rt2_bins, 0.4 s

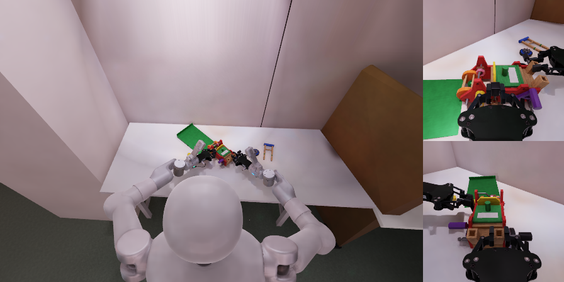R 604 -129 80, 71 67 -21, 68 -73 0, 18. L 625 1 86, 66 -71 -26, -73 -68 -1, 16. Camera -122 -31 1109, 63 4 -78, 4 -100 -1

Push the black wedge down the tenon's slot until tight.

0 128 128 128 128 128 128 242 128 127 125 129 129 128 253
